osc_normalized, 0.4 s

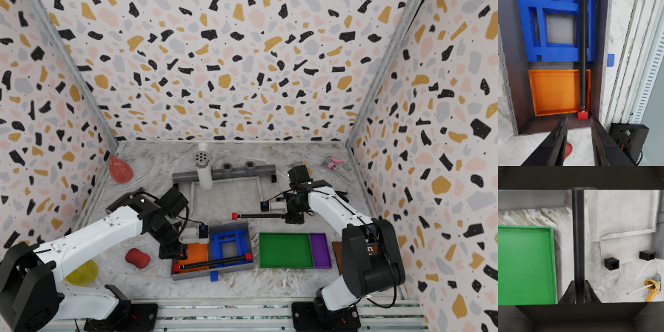R 303 -200 84, 21 26 -94, 98 1 22, 14. L 161 131 107, -10 -29 -95, -98 -15 15, 30. Camera -128 -58 873, 64 -2 -77, -1 -100 1

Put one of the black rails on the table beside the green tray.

[0.050, -0.222, -0.138, -0.006, -0.012, -0.053, 1.00, -0.003, 0.002, -0.004, 0.003, -0.003, 0.001, 0.34]
